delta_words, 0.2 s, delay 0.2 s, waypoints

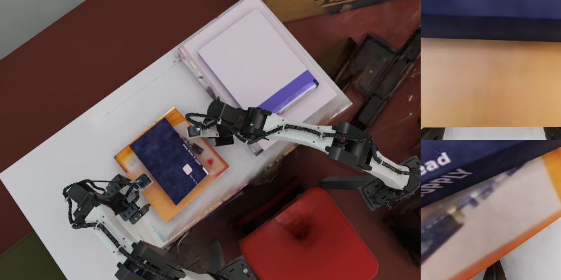R -18 1269 153, -60 80 -11, -19 0 98, 0. L -225 1263 -31, 40 89 24, 64 -8 -76, 94. Camera 1283, 0 99 11, 100 0 0

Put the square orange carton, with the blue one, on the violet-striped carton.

R left 19 up 13 near 21 tipnear 1 ccw 2 tipleft 3 L right 25 up 9 away 19 tipaway 4 cw 1 tipright 4
